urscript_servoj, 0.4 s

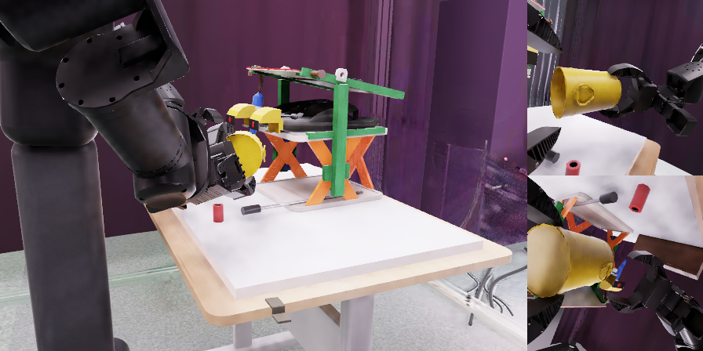R joints 6 -73 55 -120 75 20 -33, 296 -126 156, 59 80 -1, -30 24 92, 87. L joints -48 60 -101 -116 -41 -3 29, 289 -16 155, 32 -95 -4, -16 -2 -99, 94. Camera 0 -954 336, 37 90 -24, 92 -38 0
servoj([0.1021, -1.2781, 0.9671, -2.0992, 1.3102, 0.3435, -0.5737]) # right
rq_move(19) # right
servoj([-0.8368, 1.0554, -1.7666, -2.0212, -0.7220, -0.0463, 0.5069]) # left
rq_move(2) # left

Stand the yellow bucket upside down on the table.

servoj([-0.0643, -1.2662, 0.9139, -1.9955, 1.2938, 0.1173, -0.4803]) # right
rq_move(128) # right
servoj([-0.8188, 1.0718, -1.7613, -2.0511, -0.5847, -0.0514, 0.4701]) # left
rq_move(124) # left
